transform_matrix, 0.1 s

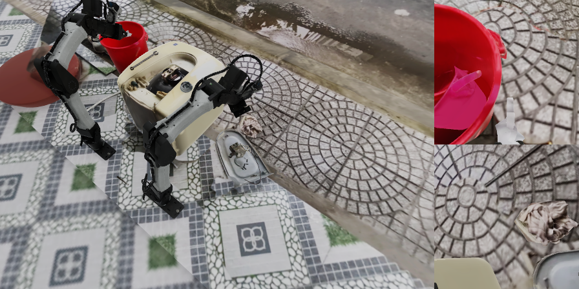R 479 -298 294, 68 -3 -73, -43 -82 -37, 93. L 452 381 329, 74 13 -65, 22 -97 6, 9. Camera -67 -585 983, 39 30 -87, 60 -80 0
right matrix: 0.589 -0.430 0.684 0.479 -0.569 -0.822 -0.027 -0.298 0.574 -0.373 -0.729 0.294; gripper: 0.093
left matrix: 0.630 0.223 0.744 0.452 0.188 -0.973 0.133 0.381 0.754 0.056 -0.655 0.329; gripper: 0.009

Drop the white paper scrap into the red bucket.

right matrix: 0.776 -0.265 0.572 0.512 -0.323 -0.946 0.000 -0.319 0.542 -0.185 -0.820 0.226; gripper: 0.094
left matrix: 0.609 0.363 0.705 0.479 0.261 -0.931 0.254 0.445 0.749 0.029 -0.662 0.305; gripper: 0.000
